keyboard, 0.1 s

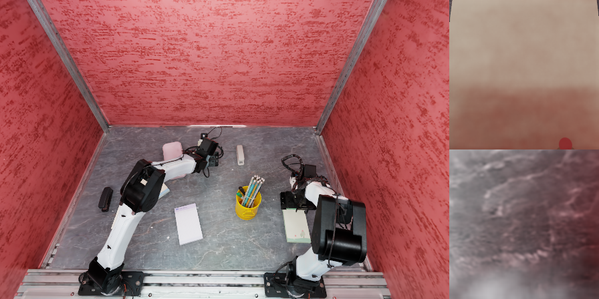R 296 863 402, 0 98 22, 100 0 -1, 88. L -85 863 649, -1 72 69, 100 1 -1, 86. Camera 882, 1 78 63, 100 -1 0

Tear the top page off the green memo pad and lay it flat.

R> x37 L> x3
